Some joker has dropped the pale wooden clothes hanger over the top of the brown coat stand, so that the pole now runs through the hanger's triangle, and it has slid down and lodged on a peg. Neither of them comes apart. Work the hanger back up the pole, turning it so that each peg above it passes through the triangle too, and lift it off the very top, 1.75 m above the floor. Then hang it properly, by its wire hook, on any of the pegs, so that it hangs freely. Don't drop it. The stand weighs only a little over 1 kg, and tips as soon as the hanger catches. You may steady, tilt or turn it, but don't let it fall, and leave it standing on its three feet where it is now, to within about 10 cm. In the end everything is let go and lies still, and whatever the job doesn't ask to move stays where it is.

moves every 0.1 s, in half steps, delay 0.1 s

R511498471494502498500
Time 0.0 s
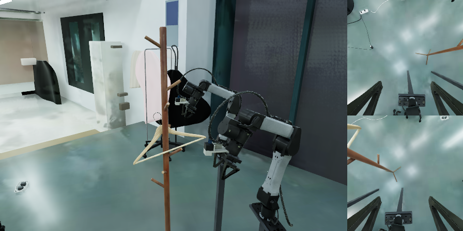C518 R517630646451587495486498599093 L545631469454588492484500599093

R520496443488504496500
R522496445488504496500
R530494440485510497500
R535492439483514496500
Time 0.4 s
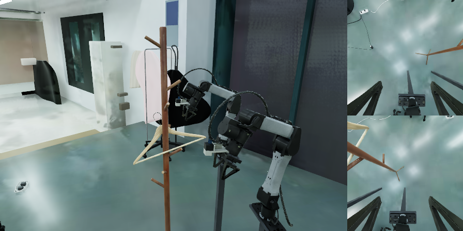C518 R518630639452587490485502599093 L545631469454588492484500599093

R541492424479514495500
R534496445483514496500
R532496447483516493500
R535498444483516493500
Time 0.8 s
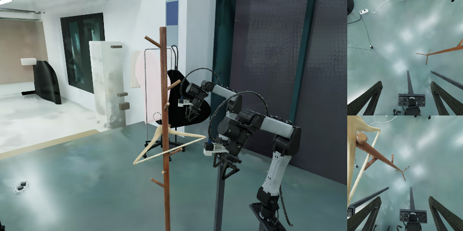C518 R523629627453587484486511598093 L545631469454588492484500599093

R539496427480514493500
R531494449485514494500
R530494450482518495500
R531492446482518495500
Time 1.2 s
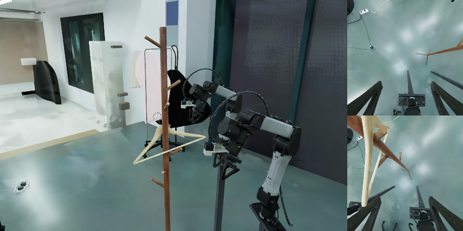C518 R528629615455587477489520597093 L545631469454588492484500599093

R538490429479516495500
R527490448482516497500
R521490449482518497500
R519488445481520499500
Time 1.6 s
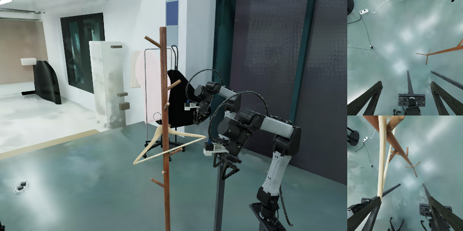C518 R534628605459586471492528596093 L545631469454588492484500599093

R522488435481516499500
R515488440481516499500
R506492453486518500500
R502490460487516501500
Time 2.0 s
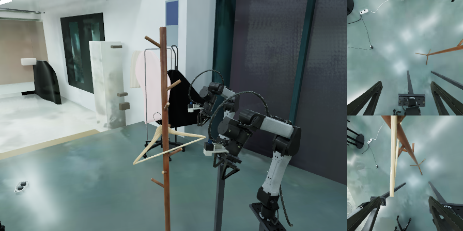C518 R539628596460585467496535594093 L545631469454588492484500599093

R500490466488514504500
R498490472488512504500
R497490476490510503500
R498492479493508503500
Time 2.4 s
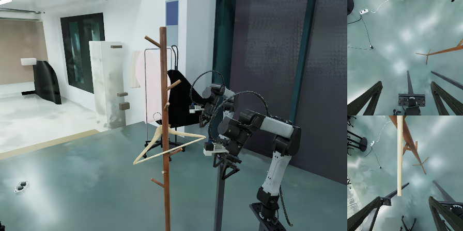C518 R541628590460584464500539592093 L545631469454588492484500599093

R498496479495508504500
R498494479495508504500
R498492479493508503500
R496494485495506504500
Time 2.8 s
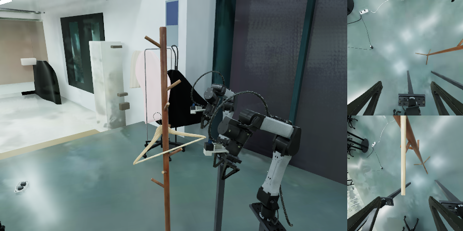C518 R542628588460584463502541591093 L545631469454588492484500599093

R492494490495506504500
R492492494497504505500
R492492497497504505500
R492494497
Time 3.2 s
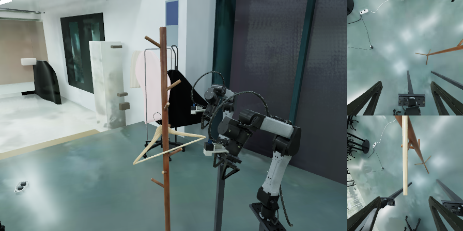C518 R542628586460584463503542591093 L545631469454588492484500599093

R492494497
R494496498
R497496498
hold
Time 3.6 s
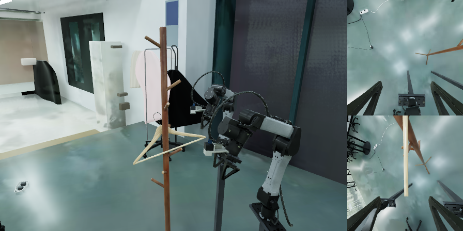C518 R541628586458583462504543590093 L545631469454588492484500599093

hold
hold
hold
R493518493500498500481
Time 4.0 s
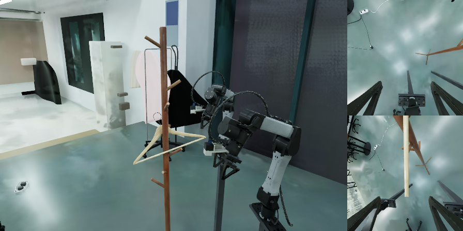C518 R541627586457582462504543590093 L545631469454588492484500599093

R483536486500498500481
R473560476500498500470
R466566469499496502480
R471540475495496504490
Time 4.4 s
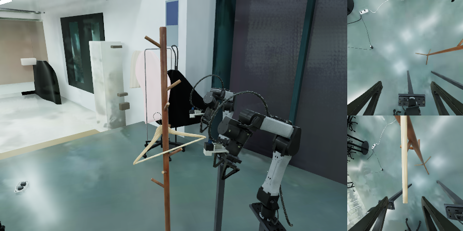C518 R540635584458584464505541591060 L545631469454588492484500599093

R471532472492496504480
R469534468492496504480
R476532476496496502460
R484520484497496500464
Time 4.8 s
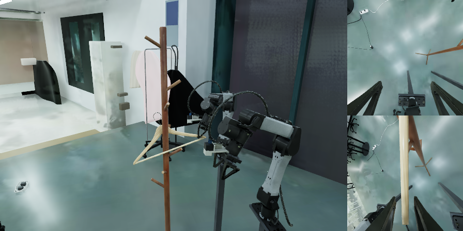C518 R536641581457582463504543590036 L545631469454588492484500599093

R491504489497494500481
R494502491497494500490
R493502493498494499490
R493502493498494499490
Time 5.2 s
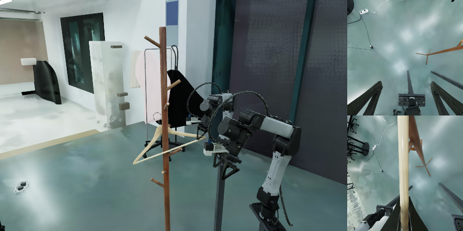C518 R535643580457582463504543590011 L545631469454588492484500599093

R495486489487498501490
R499470487476500500490
R502450487466502500490
R506432487457506502490
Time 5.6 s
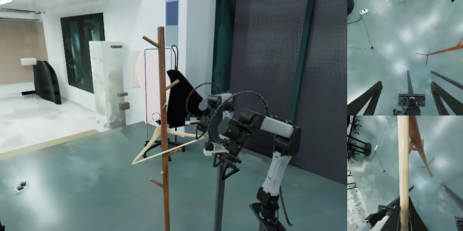C518 R533642579457581459504547588011 L545631469454588492484500599093

R508416486451506504490
R504406483447508506490
R500400486442508506490
R501402488443510504490
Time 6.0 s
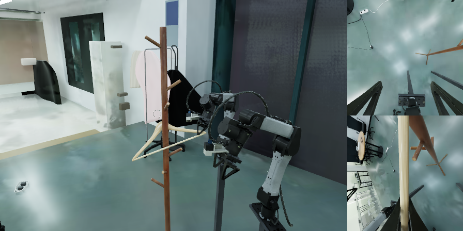C518 R535634578457571445506563577011 L545631469454588492484500599093

R498408489442510503490
R496410485442510503490
R484416474443516504490
R475418463445520508490
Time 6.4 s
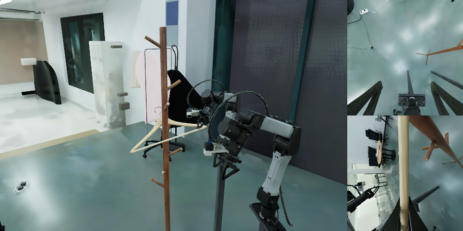C518 R535625577454559433509578562011 L545631469454588492484500599093

R469414454451530514490
R466410451459538520490
R467420460466536520490
R466432476473532518490
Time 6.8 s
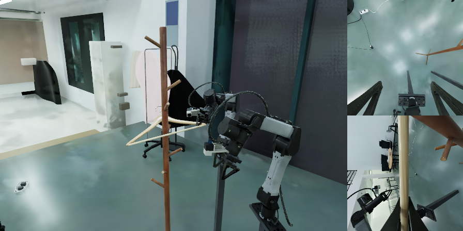C518 R532619569445544429513588545011 L545631469454588492484500599093

R470432491476528517490
R477434494478524517490
R481440492480522515490
R485444494484518513490
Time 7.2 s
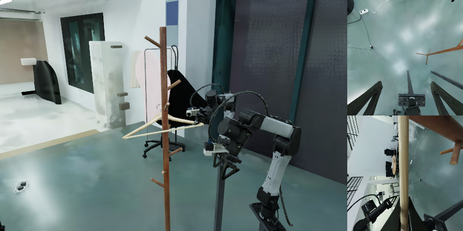C518 R529616566437538432513591539011 L545631469454588492484500599093

R487448501485514511490
R492448504486510510490
R494450505486508510490
R497452505487506508490
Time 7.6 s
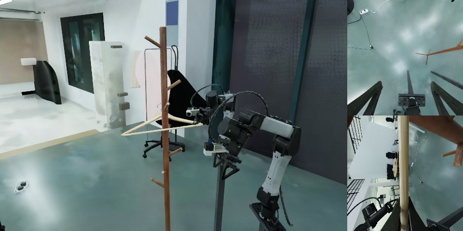C518 R527615565433536435513592537011 L545631469454588492484500599093

R498452503487506508490
R498460503488506506490
R500474503492504504490
R500490503
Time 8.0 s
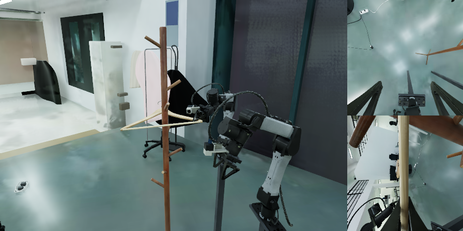C518 R526610565430530435511594533011 L545631469454588492484500599093

R502496504
R503498502
R503498502
R503498502
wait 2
